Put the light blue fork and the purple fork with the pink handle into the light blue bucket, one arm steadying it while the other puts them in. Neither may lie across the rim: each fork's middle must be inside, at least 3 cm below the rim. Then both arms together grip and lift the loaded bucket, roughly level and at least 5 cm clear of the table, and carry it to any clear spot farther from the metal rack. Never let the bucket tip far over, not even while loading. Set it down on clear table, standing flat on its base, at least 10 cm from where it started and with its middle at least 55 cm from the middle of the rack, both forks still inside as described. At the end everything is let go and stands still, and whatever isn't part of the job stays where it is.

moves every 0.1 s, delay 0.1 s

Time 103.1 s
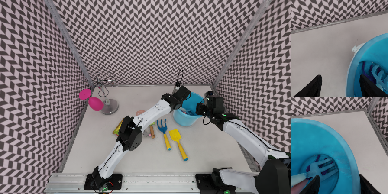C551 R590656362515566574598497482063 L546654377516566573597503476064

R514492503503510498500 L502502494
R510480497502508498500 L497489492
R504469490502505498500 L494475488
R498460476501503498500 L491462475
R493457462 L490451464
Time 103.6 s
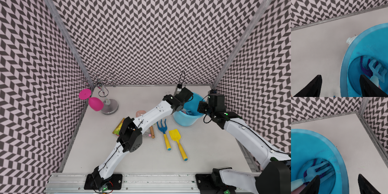C551 R593650362522564574596497474063 L546653373516569571596505474064

R492467459 L489457462
R494481461497501499500 L488473465
R499497473495501498500 L491496481498498502500
R501505484494501498500 L493512493497498504500
R502505492496501498500 L496516500498498504500
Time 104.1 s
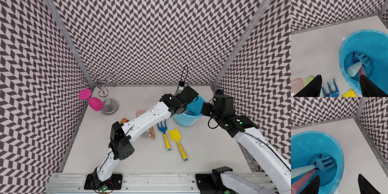C551 R590638350522562575596498473063 L544635360520566572596501473064

R501502496 L498514502498498503500
L499513502499499503500
L500513502
L500512503
L501511502
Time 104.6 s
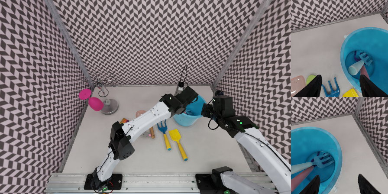C551 R590639349524564573596496472063 L543636360518567572597502474064

L502509502
L502507502
L502506502
L502504502
L501501502
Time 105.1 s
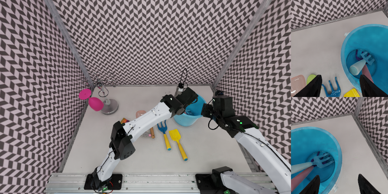C551 R590639349524564573596496472063 L543639360516568571597504474064

hold
hold
hold
hold
hold
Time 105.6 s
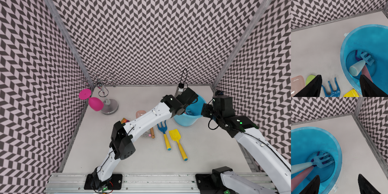C551 R590639349524564573596496472063 L543639360517568572597503474064

hold
hold
hold
hold
hold
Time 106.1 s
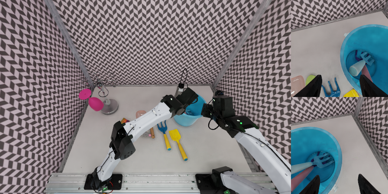C551 R590639349524564573596496472063 L543639360517568572597503474064

hold
hold
hold
hold
hold
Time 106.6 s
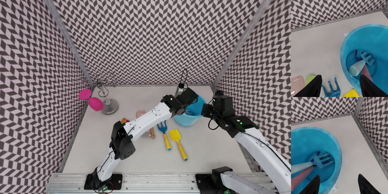C551 R590639348524564573596496473063 L543639360517568572597503474064

done
